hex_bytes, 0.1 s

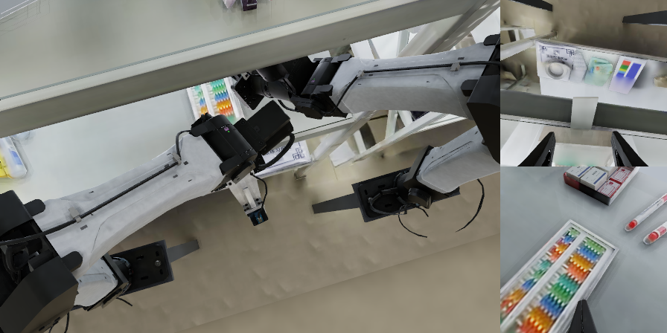R -35 615 301, -60 67 43, 59 0 81, 0. L -32 639 114, -1 99 12, -91 4 -42, 56. Camera 685, 0 98 17, 100 0 0

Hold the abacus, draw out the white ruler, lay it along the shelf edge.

8008008007FE8087FFFFF8007EC81B7E68088466AA
